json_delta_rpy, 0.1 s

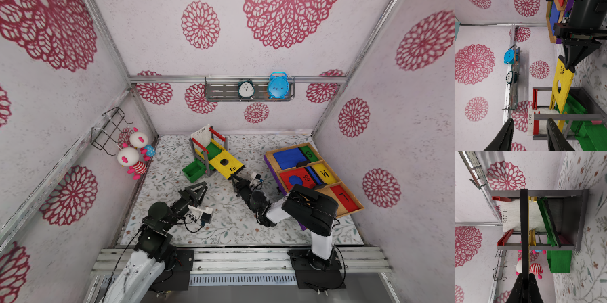R 329 33 136, 83 56 2, 2 1 -100, 6. L 224 155 238, 74 -67 0, 0 0 -100, 39. Camera -61 61 800, 64 0 -77, -1 -100 0

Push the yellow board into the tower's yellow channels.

{"right": {"grip": 0.00}, "left": {"grip": 0.44}}
